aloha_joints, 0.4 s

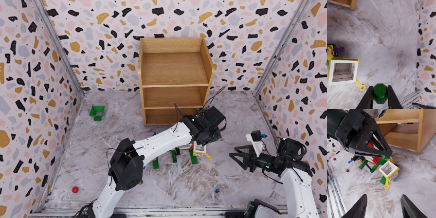R joints -24 53 37 -47 -66 -41, 221 -244 189, 55 73 -40, 65 -68 -34, 49. L joints -59 122 115 -44 -1 -64, 302 -165 181, 36 -49 -80, 3 -85 53, 19. Camera -127 69 883, 64 -3 -77, -2 -100 2
[-1.023, 2.134, 2.011, -0.764, -0.009, -1.121, 0.21, -0.425, 0.919, 0.648, -0.823, -1.147, -0.708, 0.55]

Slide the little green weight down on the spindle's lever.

[-1.285, 1.935, 1.794, -0.831, -0.846, -1.242, 0.07, -0.425, 0.919, 0.648, -0.823, -1.147, -0.708, 0.56]
